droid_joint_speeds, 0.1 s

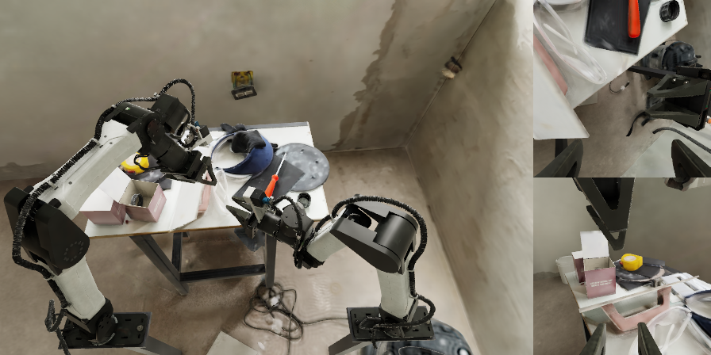R joints 53 114 38 78 -8 1, 276 41 147, 49 87 4, 87 -49 -1, 26. L joints -27 106 105 -77 27 -5, 311 115 211, -4 -49 -87, -41 -79 46, 72. Camera -129 -31 863, 56 -2 -83, -2 -100 1

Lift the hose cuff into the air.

[-0.15, -0.76, -0.16, -1.16, 0.19, 0.10, 0.66, 0.00, 0.02, 0.04, -0.03, 0.01, 0.01, 0.24]
